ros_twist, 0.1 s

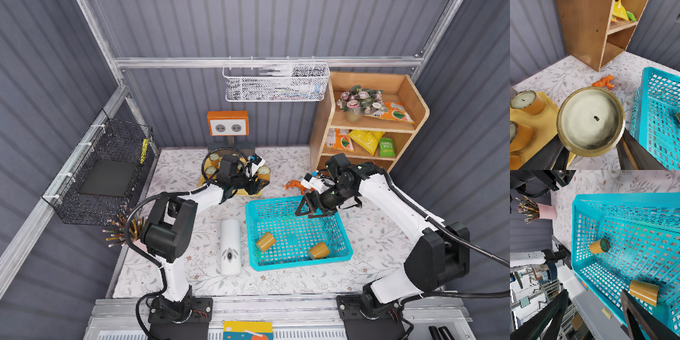R 243 -104 193, -11 67 -73, 24 -70 -68, 72. L 431 27 143, 43 -79 -44, -84 -53 12, 49. Camera -123 60 873, 63 0 -77, -2 -100 -1

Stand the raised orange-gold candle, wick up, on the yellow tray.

right_twist: {linear: {x: -0.003, y: 0.034, z: -0.019}, angular: {x: -0.32, y: 0.25, z: -0.27}}
right_gripper: {position: 0.072}
left_twist: {linear: {x: 0.060, y: 0.098, z: -0.083}, angular: {x: 0.06, y: -0.16, z: 0.41}}
left_gripper: {position: 0.007}
